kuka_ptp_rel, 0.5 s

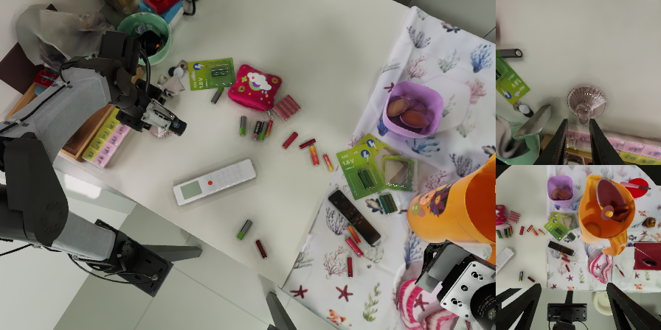R joints -13 77 98 -84 -7 -12, 276 -275 303, 45 1 -89, 1 -100 -1, 92. L joints 22 99 64 -47 8 112, 314 337 55, 19 -6 -98, -98 0 -19, 31. Camera 155 -8 758, 22 13 -97, 49 -87 0

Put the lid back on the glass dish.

R: GRIP(92.1)
L: PTP_REL {A1 -0.18, A2 0.04, A3 -0.15, A4 0.16, A5 -0.22, A6 -0.05}
L: GRIP(31.7)
